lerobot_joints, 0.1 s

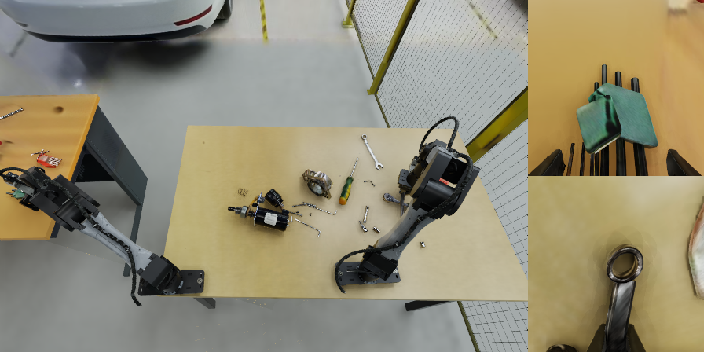R joints -37 112 72 -48 -1 -9, 284 -519 22, 3 -1 -100, -46 -89 -1, 15. L joints 54 144 95 19 -17 -10, 338 861 27, 25 85 -47, 96 -28 0, 74. Camera -185 38 957, 52 -3 -86, -5 -100 1
{"right_j1.pos": -36.5, "right_j2.pos": 112.1, "right_j3.pos": 72.1, "right_j4.pos": -48.3, "right_j5.pos": -0.8, "right_j6.pos": -9.5, "right_grip.pos": 16, "left_j1.pos": 54.3, "left_j2.pos": 144.0, "left_j3.pos": 95.1, "left_j4.pos": 19.3, "left_j5.pos": -16.9, "left_j6.pos": -9.6, "left_grip.pos": 79}

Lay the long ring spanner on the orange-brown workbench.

{"right_j1.pos": -35.4, "right_j2.pos": 106.8, "right_j3.pos": 76.9, "right_j4.pos": -58.5, "right_j5.pos": -0.8, "right_j6.pos": -8.2, "right_grip.pos": 0, "left_j1.pos": 52.9, "left_j2.pos": 131.2, "left_j3.pos": 83.8, "left_j4.pos": 15.1, "left_j5.pos": -17.5, "left_j6.pos": -9.7, "left_grip.pos": 79}
